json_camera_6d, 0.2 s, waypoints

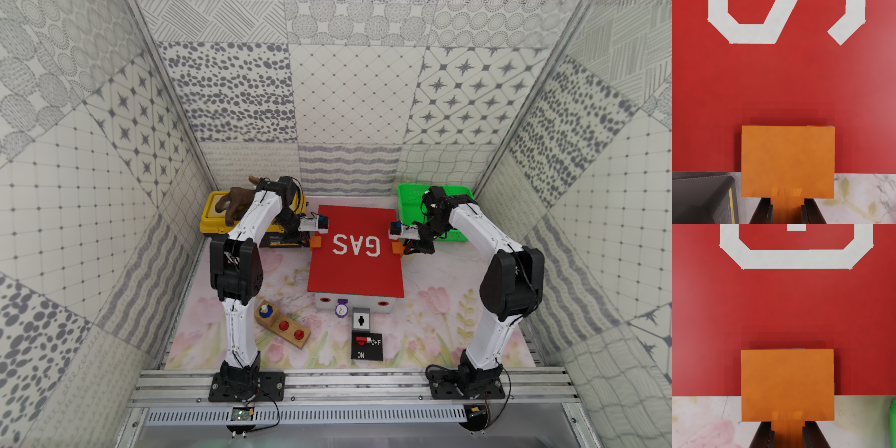R 234 85 896, -44 55 71, 6 -77 63, 16. L -98 61 906, 40 61 69, -7 77 -64, 16. Camera 886, 2 -63 -77
{"right": {"position": [0.234, 0.085, 0.896], "rotation": [-0.898, -0.317, -0.305, 0.059, -0.774, 0.631], "gripper": 0.016}, "left": {"position": [-0.098, 0.061, 0.906], "rotation": [0.915, -0.209, -0.345, -0.065, 0.768, -0.637], "gripper": 0.016}}

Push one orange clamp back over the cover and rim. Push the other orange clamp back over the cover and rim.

{"right": {"position": [0.231, 0.083, 0.899], "rotation": [-0.887, -0.331, -0.322, 0.059, -0.773, 0.632], "gripper": 0.000}, "left": {"position": [-0.097, 0.060, 0.907], "rotation": [0.907, -0.212, -0.364, -0.072, 0.773, -0.630], "gripper": 0.000}}
